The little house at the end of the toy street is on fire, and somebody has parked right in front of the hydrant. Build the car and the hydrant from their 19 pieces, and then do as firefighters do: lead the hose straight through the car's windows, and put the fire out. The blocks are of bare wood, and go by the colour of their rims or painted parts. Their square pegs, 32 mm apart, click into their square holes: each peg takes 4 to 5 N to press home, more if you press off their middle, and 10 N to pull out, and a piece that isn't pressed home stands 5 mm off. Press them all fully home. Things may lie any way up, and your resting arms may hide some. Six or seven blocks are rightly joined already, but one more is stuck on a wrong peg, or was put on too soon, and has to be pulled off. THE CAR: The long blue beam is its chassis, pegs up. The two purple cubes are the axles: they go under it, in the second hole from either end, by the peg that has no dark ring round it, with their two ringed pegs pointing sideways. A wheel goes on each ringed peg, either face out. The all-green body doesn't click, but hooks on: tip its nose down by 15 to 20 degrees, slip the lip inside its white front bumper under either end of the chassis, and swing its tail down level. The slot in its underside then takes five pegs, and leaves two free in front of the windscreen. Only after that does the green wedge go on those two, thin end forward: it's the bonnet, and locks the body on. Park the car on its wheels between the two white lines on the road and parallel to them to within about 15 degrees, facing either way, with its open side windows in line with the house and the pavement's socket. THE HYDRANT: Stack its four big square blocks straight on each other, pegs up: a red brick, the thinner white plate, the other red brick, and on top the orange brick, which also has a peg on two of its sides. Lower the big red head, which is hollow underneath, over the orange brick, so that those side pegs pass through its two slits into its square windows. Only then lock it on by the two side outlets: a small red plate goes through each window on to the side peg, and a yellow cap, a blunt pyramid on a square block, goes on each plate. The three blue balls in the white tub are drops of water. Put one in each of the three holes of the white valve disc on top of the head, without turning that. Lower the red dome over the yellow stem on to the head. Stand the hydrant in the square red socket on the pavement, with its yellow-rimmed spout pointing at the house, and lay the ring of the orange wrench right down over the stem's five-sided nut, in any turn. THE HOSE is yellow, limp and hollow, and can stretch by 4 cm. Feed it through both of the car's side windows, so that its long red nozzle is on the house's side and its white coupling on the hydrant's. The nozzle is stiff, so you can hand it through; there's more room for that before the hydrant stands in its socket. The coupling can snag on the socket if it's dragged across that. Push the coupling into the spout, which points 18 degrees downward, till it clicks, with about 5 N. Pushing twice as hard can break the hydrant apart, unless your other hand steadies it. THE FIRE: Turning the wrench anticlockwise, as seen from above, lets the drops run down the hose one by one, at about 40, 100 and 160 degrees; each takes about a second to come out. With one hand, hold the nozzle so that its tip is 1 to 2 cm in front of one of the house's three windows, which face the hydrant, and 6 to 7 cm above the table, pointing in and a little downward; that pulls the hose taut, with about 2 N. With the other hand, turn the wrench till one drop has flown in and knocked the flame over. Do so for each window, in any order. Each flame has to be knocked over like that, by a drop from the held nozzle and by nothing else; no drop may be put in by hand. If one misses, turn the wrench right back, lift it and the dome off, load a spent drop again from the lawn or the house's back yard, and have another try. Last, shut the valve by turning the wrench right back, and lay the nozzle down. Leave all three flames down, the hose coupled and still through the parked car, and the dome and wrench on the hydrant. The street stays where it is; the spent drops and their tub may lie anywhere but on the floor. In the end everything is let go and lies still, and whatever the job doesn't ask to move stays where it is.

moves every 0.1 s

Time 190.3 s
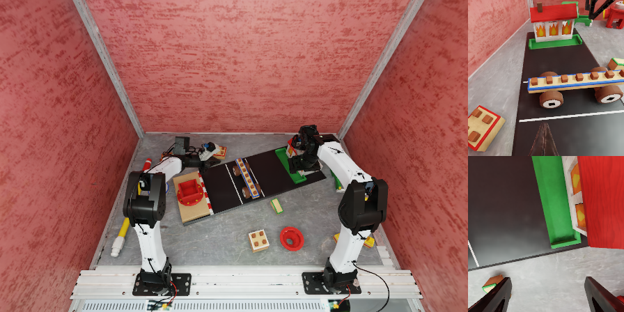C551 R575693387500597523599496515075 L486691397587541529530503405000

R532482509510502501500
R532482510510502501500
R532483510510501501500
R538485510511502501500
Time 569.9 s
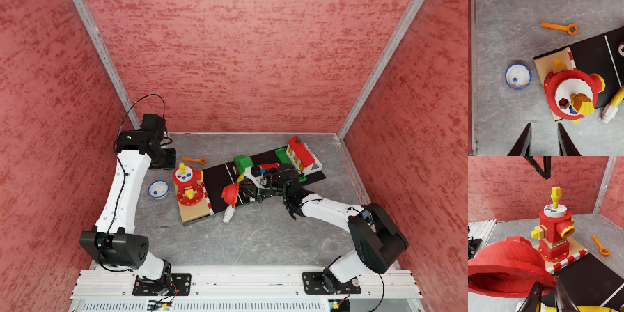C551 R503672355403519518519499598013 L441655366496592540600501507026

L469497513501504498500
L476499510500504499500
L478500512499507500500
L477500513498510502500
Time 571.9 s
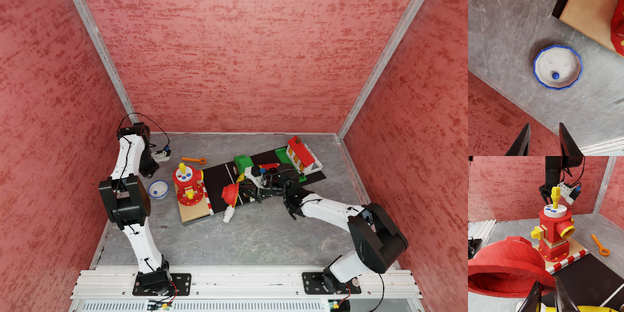C551 R503672355403519519519499598013 L411689376484599500575512435029

L505538497485520499500
L506530496488516498500
L506525494490514497500
L506521493491512497500
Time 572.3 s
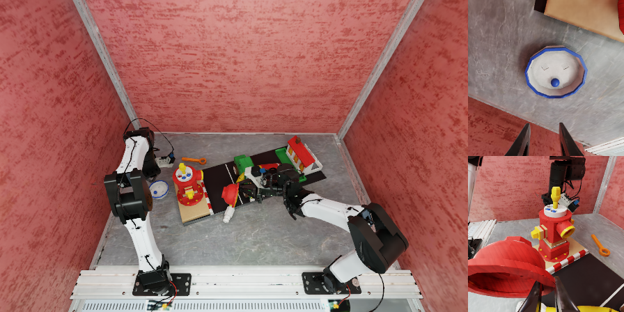C551 R503672355403519519519499598013 L410698376483598493562504421029

L506520494491510497500
L506518494492508497500
L506517493493506497500
L506515493494504498500
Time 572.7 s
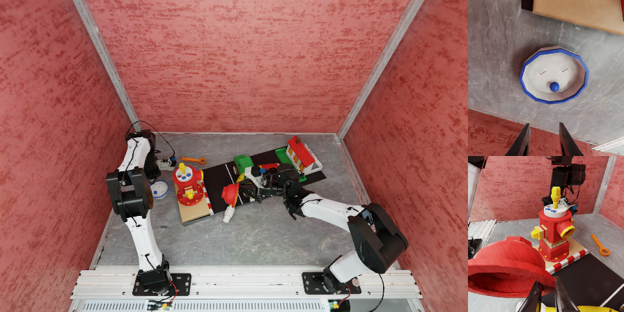C551 R503672355403519518519499598013 L410702376484598489557501418029

L506515493495503498500
L506517492495503498500
L506517492495503497500
L506514492495502497500
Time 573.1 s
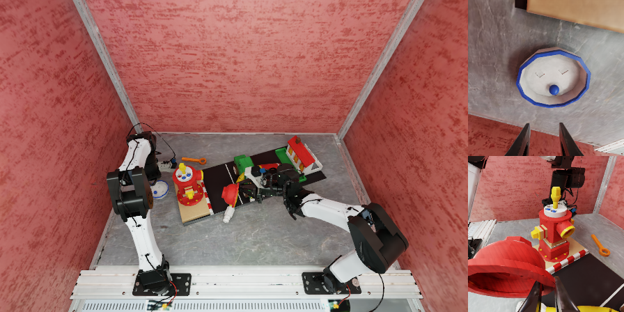C551 R503672355403519519519499598013 L410704376483598489554500416029

L506511493495502498500
L507509493496501498500
L507509492496501498500
L507509492495501497500
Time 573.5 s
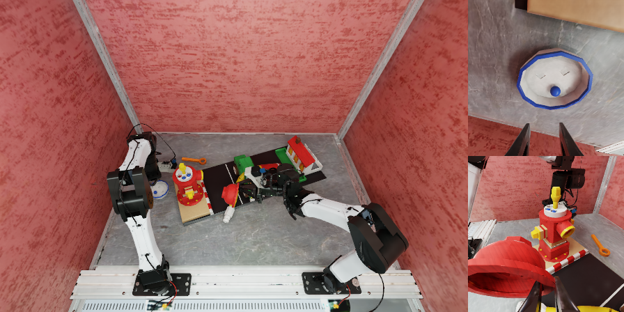C551 R503672355403519519519499598013 L410705376483598489554500416029

L507508492495501497500
L507507492496501497500
L507506492496501497500
L507506492496500498500
L507506493496500498500
L507506492496500498500
L507506492496500497500
L507506492496500497500
L507506492496500497500
L507506493496500497500
L507506493496500497500
L507506493496500497500
L507506493496500497500
L507506493496500498500
L507506493496500498500
L506505493496500497500
L506505493496500497500
L506505493496500498500
L507505493496500498500
L506505493496500498500
L506511491496500497500
L506517490496500497500
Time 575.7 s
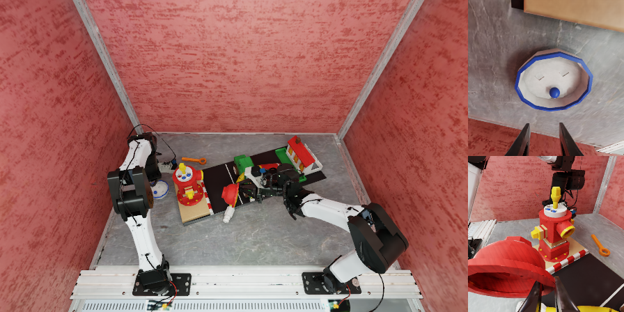C551 R503672355403519519519499598013 L410706376483598488553498415029

L506524489496501497500
L505524492498501497500
L504521495
L504517497
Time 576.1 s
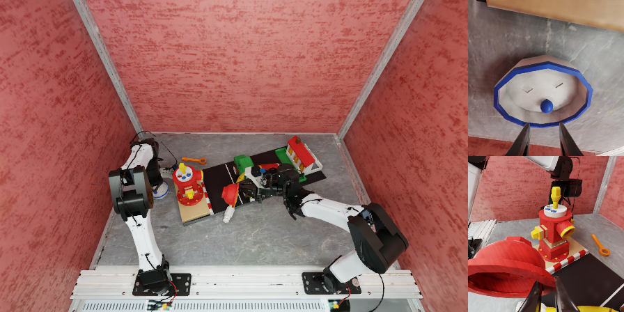C551 R503672355403519519519499598013 L410712373484598485553496415029

L504514498
L503513497
L503512497
L503510496
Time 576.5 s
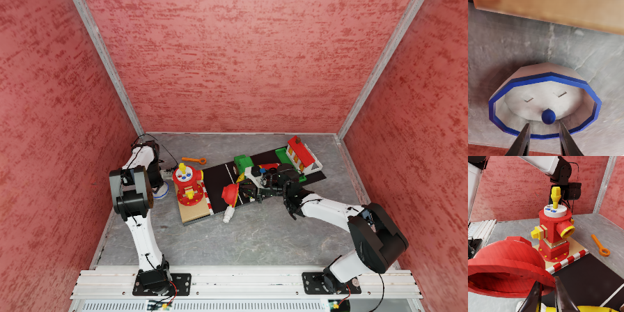C551 R503672355403519519519499598013 L410716373483598486552497415029

L503511495499499497500
L502512494498499497500
L502511494498499497500
L503509494498500497500
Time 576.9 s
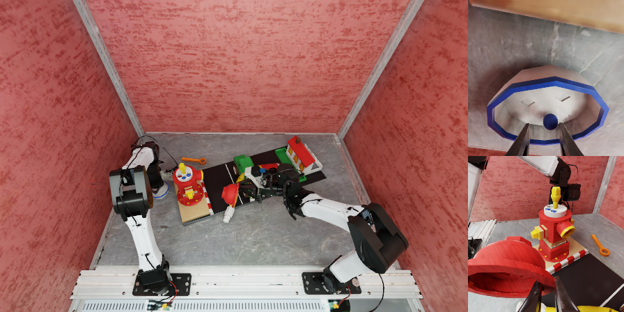C551 R503672355403519519519499598013 L410717374483598487553498415029

L504508494497500497500
L504507493497500497500
L504506494497500497500
L504505494497500497500
L504505494497500497500
L504505494498500497500
L504505494498499497500
L504505494498499497500
L504505494497499497500
L504505494497499497500
L504505494497499497500
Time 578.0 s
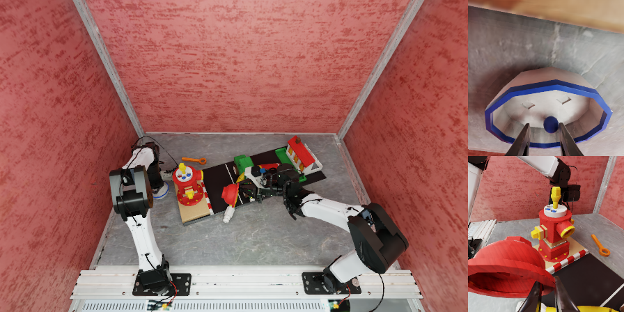C551 R503672355403518519519499598013 L410718374483598487552498415029

L504505494498499497500
L504504494498500497500
L504504494498500498500
L503504494498500498500
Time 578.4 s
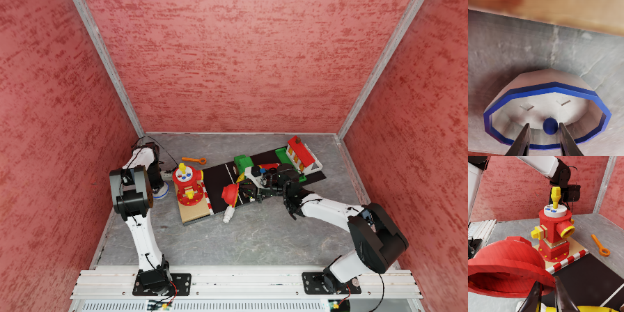C551 R503672355403518519519499598013 L410718373484598487552497415029

L503503494
L503503494
L503503494
L503503494
L503503495
L503502495
L502502496
L502501497
L502501497
L502502496
L503503495
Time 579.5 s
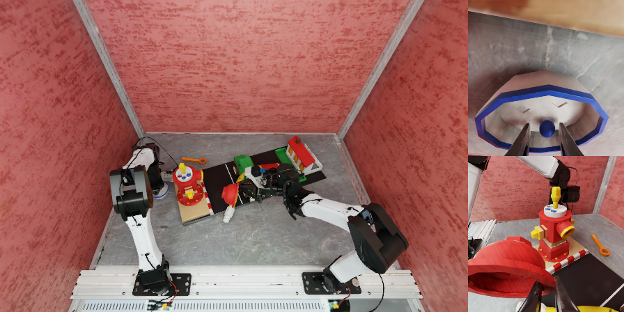C551 R503672355403518519519499598013 L410719373485598486552496415029

L503503496
L502501498
L502499499
L501499499
hold
hold
L501499499
L501499499
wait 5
L501499499499500499495
L501499499499499500495
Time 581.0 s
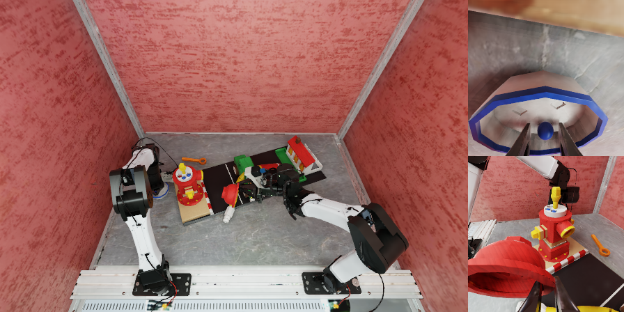C551 R503672355403518519519499598013 L410719372485598486552495415028

L501499499499500500492
L501499500500500500492
L500499501500500501492
L500499501500500501492
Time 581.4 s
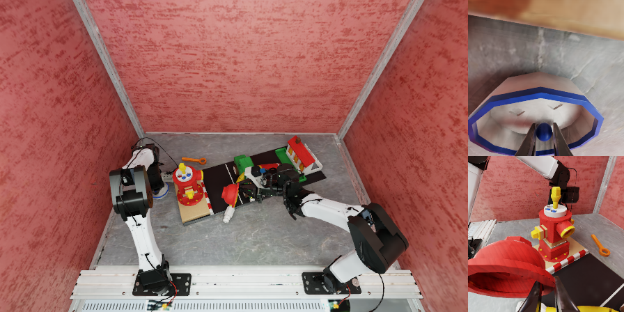C551 R503672355403518519519499598013 L411719372487598485553494415017

L499499501500500501493
L499499501500500501494
L499499501500500501495
L499499501500500501495
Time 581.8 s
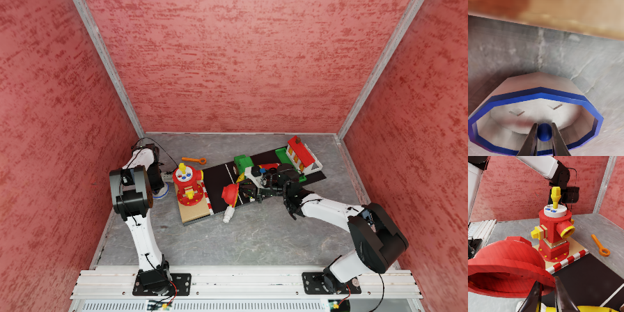C551 R503672355403518519519499598013 L411719372487598485553494415014

L499499501500500501506
hold
hold
hold
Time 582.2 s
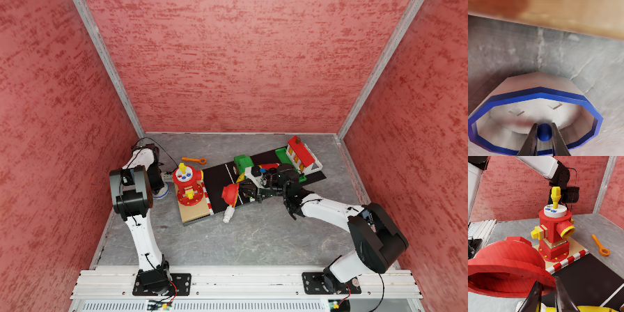C551 R503672355403518519519499598013 L411719372487598485553494415014

hold
hold
hold
hold
hold
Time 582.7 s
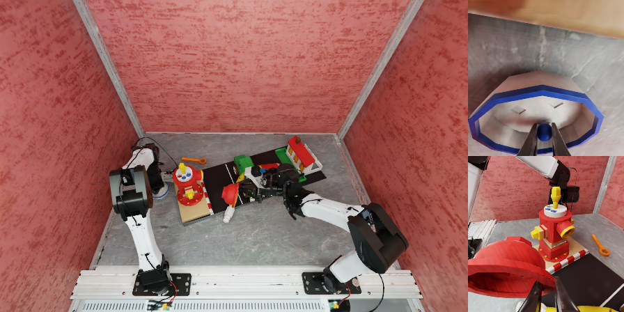C551 R503672355403518519519499598013 L411719372486598485553494415014

L500489500501500500500
L500478500501500499500
L503468499505500493500
L505461498509500487500
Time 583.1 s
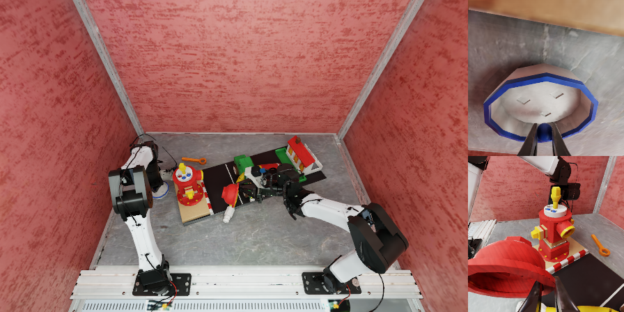C551 R503672355403518519519499598013 L411715372489598486553494415014

L509455495513500482500
L513450496516500479500
L519450497517501477500
L524453497516502476500
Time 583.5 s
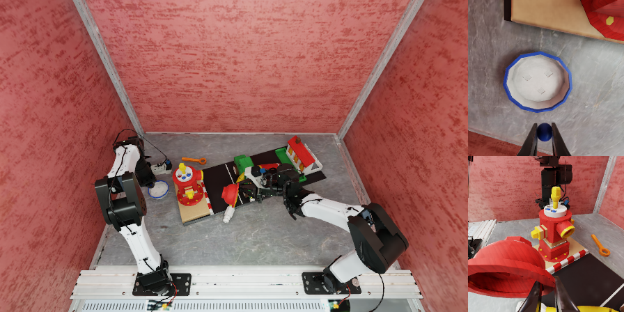C551 R503672355403518519519499598013 L411703371503600498554497416014

L525455497516502475500
L525454498517502475500
L525451498518502475500
L525449499519502475500
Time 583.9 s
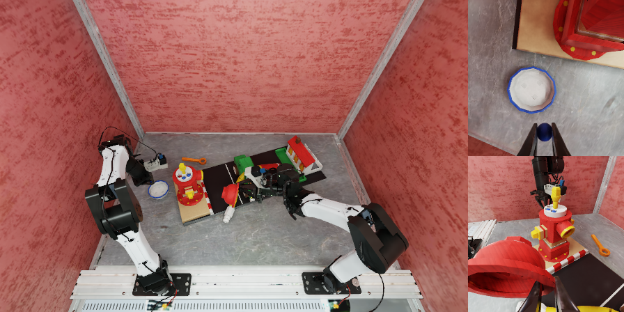C551 R503672355403518519519499598013 L416691370527596512554496416014

L525451499518502477500
L524454500517502478500
L522458499515502481500
L521459499514502483500
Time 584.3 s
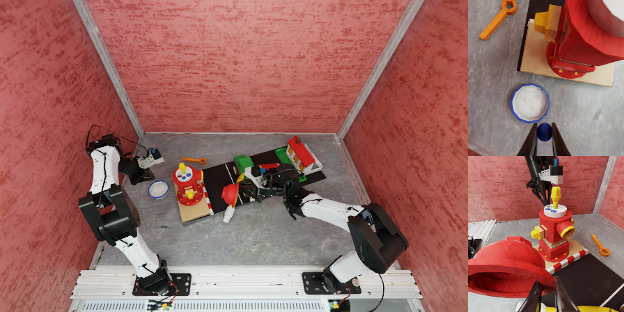C551 R503672355403518519519499598013 L420682369543587523553496416014

L526451496511502488500
L531442493509502492500
L539443489507501495500
L546450485505501495500
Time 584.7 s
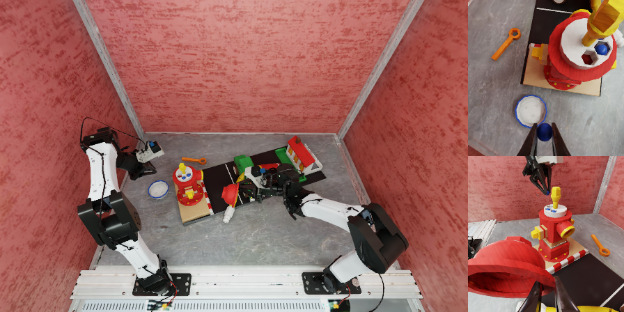C551 R503672355403518519519499598013 L427668368547584528552500414014

L547468482503500494500
L540481486502499494500
L531491489501498495500
L525498495502498496500
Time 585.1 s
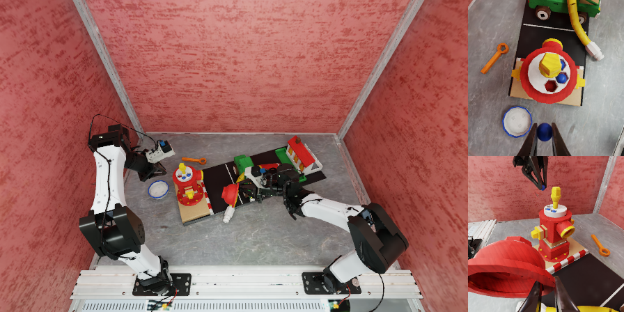C551 R503672355403518519519499598013 L437663363549583527550498414014

L520500500503498496500
L517501502504498497500
L514499503505498498500
L510496503505499498500
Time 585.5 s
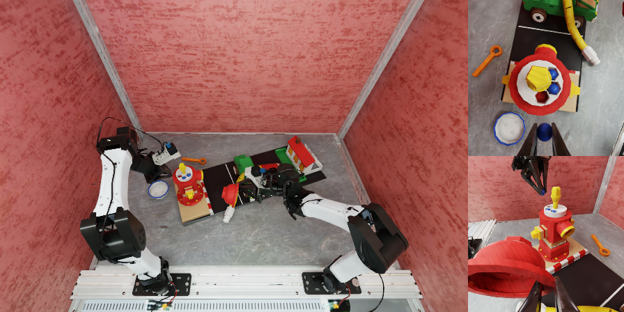C551 R503672355403518519519499598013 L442665362550583526551495414014

L508497504505499498500
L507499505505499498500
L508502505504500498500
L509501505505500499500
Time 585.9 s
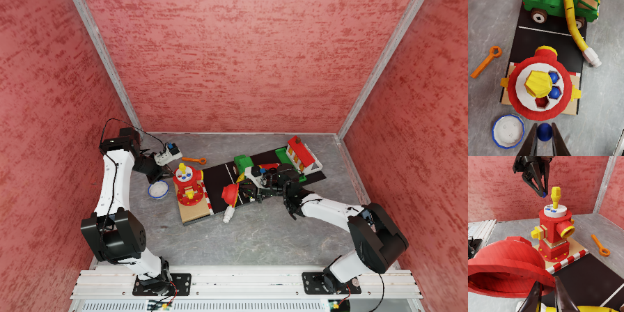C551 R503672355403518519519499598013 L444667363550583526552495415014

L507498505505500499500
L505497503505500499500
L503495502505500499500
L503495502504500499500
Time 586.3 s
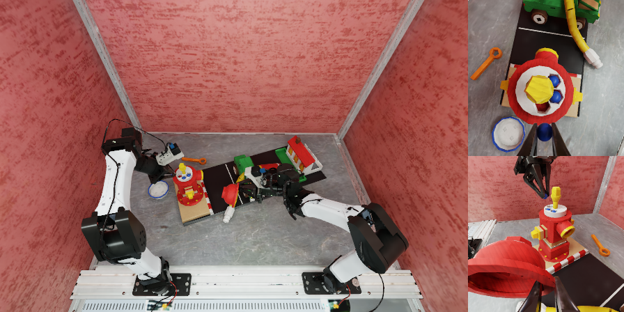C551 R503672355403518519519499598013 L445667364550582526552496415015

L503495501504500499500
L503495501504500499500
L503495501504500499500
L503495501504500499500
L503495501504500499500
L503496501504500499500
L503497501503500499500
L503498501
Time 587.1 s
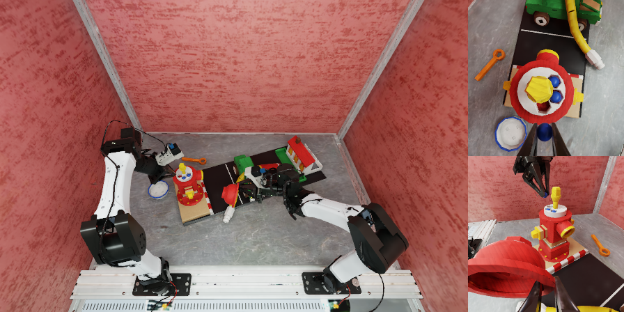C551 R503672355403518519519499598013 L445666364550582529552499415015

L503499501
L503499501
L502499500
L502499500
L502499500
L502499500
L502499500
L502499500
L502499500
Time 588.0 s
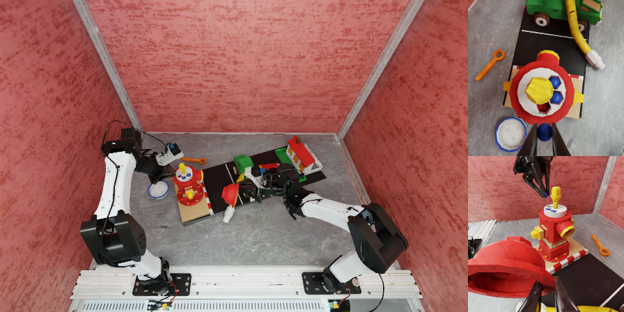C551 R503672355403518519519499598013 L445667364550582529552499415015

L502499501
hold
hold
L504503502
L506506504
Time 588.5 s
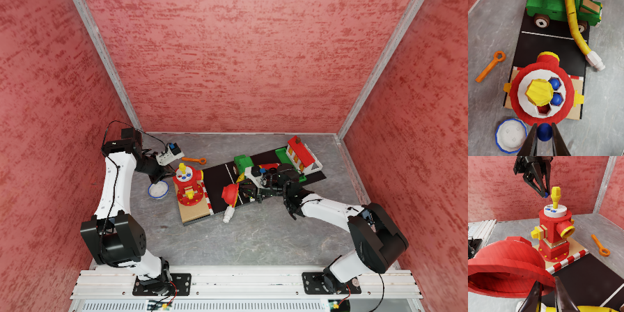C551 R503672355403518519519499598013 L446667364550581529552499415015

L507507505
L505506505
L504506506
L502506504
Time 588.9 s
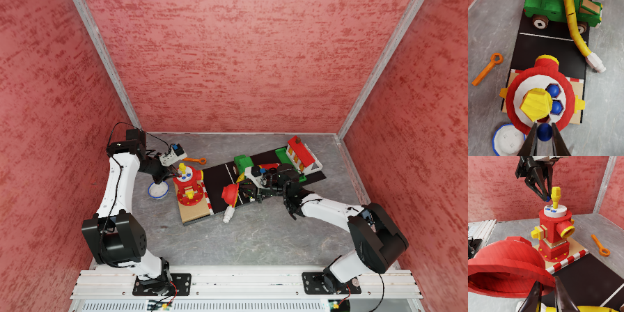C551 R503672355403518519519499598013 L448669365551581529552498414015

L502506504
L501505504
L502504504
L501504503
